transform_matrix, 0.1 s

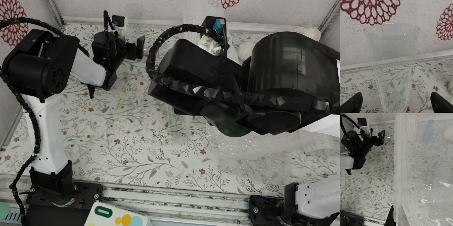R 154 -20 343, 70 22 -68, 13 -98 -18, 3. L 540 196 127, 96 -23 -14, -23 -97 1, 90. Camera -121 3 692, 52 4 -85, 8 -100 0
right matrix: 0.702 0.129 0.700 0.154 -0.038 -0.975 0.217 -0.020 0.711 -0.179 -0.680 0.343; gripper: 0.003
left matrix: 0.139 -0.232 0.963 0.540 -0.025 -0.973 -0.231 0.196 0.990 0.009 -0.141 0.127; gripper: 0.090

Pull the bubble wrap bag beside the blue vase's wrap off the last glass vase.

right matrix: 0.709 0.129 0.694 0.158 -0.026 -0.978 0.209 -0.048 0.705 -0.167 -0.689 0.347; gripper: 0.000
left matrix: 0.147 -0.222 0.964 0.519 -0.022 -0.975 -0.221 0.196 0.989 0.011 -0.148 0.150; gripper: 0.091
